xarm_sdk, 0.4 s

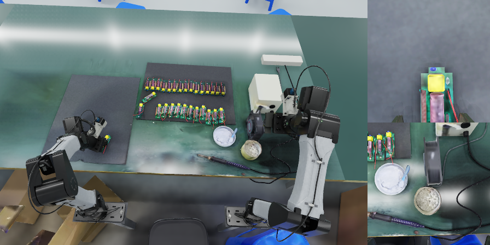R 273 -354 316, 49 -1 -87, -1 -100 0, 92. L 306 366 33, 43 -17 -88, -35 -94 1, 49. Camera -111 -15 981, 49 0 -87, 3 -100 2
right.set_servo_cartesian([273.1, -353.6, 315.9, 179.9, -29.1, -0.6])
right.set_gripper_position(850)
left.set_servo_cartesian([306.0, 365.6, 32.9, 179.5, -27.8, -20.2])
left.set_gripper_position(452)

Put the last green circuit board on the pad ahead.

right.set_servo_cartesian([273.1, -353.6, 316.0, 179.9, -29.1, -0.7])
left.set_servo_cartesian([307.0, 365.7, 28.1, 179.3, -27.0, -19.3])
left.set_gripper_position(457)
